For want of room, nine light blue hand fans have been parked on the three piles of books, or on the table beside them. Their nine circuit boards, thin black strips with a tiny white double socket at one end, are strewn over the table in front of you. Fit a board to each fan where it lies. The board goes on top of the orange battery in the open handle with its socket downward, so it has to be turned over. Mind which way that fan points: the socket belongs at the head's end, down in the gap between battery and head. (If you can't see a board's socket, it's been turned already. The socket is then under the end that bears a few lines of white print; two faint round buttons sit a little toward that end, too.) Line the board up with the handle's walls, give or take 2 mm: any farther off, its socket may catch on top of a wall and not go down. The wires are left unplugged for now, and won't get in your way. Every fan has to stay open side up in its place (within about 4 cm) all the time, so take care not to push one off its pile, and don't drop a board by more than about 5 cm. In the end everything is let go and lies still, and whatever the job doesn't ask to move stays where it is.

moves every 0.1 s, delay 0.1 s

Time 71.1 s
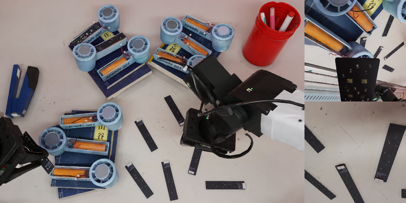C564 R525654300474597500595526482042 L453631285550585515560454565019

R515515493497508486500 L493509487477471500490
R514515494498508487500 L493508487478472500490
R513517493497507486500 L494508487477471500490
R513517493497507486500 L494508487477471500490
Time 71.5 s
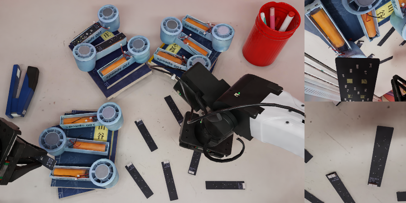C564 R525657300483598503596518477042 L453631286550586515538463585019

R513517493497507486500 L494508487477471499490
R513513494498506487500 L493508488480475500490
R512509494498505490500 L494507487484483501490
R512506495498504492500 L494507487488489502490
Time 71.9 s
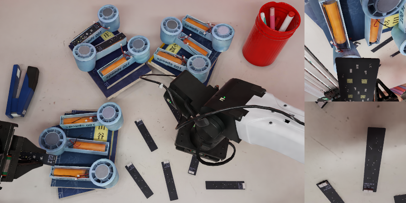C564 R526660299491600503596509472042 L453631286549586515514475596019

R512505495497503493500 L494507487490493502490
R511505495497502494500 L494508487491495503490
R511505494497502494500 L494508487491496503490
R510505494497502494500 L494508487492497503490
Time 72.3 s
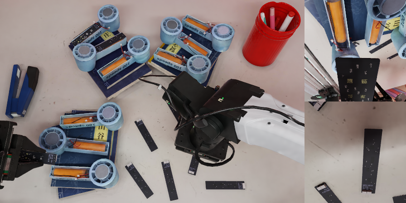C564 R526660299492600504595509471042 L452631286549586515510477597019

R510505494497502494500 L494508487492497503490
R510505494497501494500 L494508487492497503490
R510505494497501494500 L494508487492497503490
R510505494497501494500 L494508487492497503490
R510505494496501495500 L494508487492498503490
R510505494496501495500 L494508487492498503490
R510505494496501495500 L494508487492498503490
R509505493496501495500 L494508487492498503490
R509505493496501495500 L494507487492497503490
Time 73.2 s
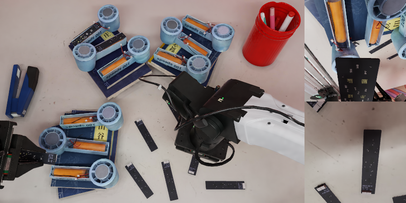C564 R527660299493600504595508471042 L452631286549586515510477597019

R508504494497501495500 L495506489493498503490
R508504495497501496500 L495506490494498503490
R508504496497501496500 L495506490494498503490
R507504496498501496500 L495505490494498502490
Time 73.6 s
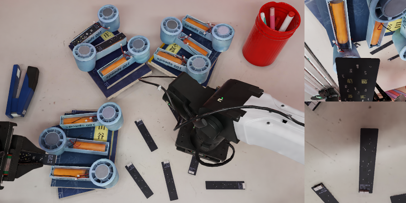C564 R527661299493600503595507471042 L452631286549586515510478597019

R507504495498501496500 L496505490494498502490
R507504495498501496500 L496505490494498502490
R507504496498501496500 L496505490494498502490
R507504496498501496500 L496505490494498502490
R507504496498501496500 L496505490494498502490
R507504496498501496500 L496505490494498502490
R511509501497502496500 L497518493491497504490
R513514507497502496500 L499531496489497505490
R514519510497501496500 L502540500489497506490
R513522513498501497500 L505541505491497507490
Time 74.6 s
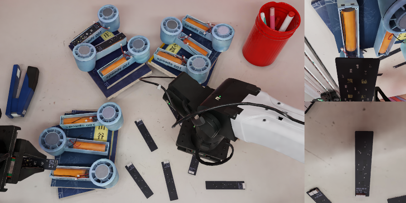C564 R529663299496600501595504469042 L452637284546588509509486599019

R509523512 L509538508493496506490
R506522511500499499500 L510533509495496506490
R504516508 L508524508497495505490
R502514507 L508519506498495504490
